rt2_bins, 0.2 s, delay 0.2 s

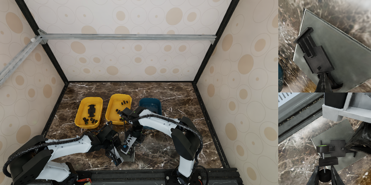R 151 -23 87, -35 20 -91, 52 85 -1, 21. L 160 50 20, 10 -52 -85, -39 76 -51, 0. Camera -116 -44 866, 65 -2 -76, -2 -100 2

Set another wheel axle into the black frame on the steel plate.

0 128 128 120 128 128 128 211 128 128 128 128 128 128 255
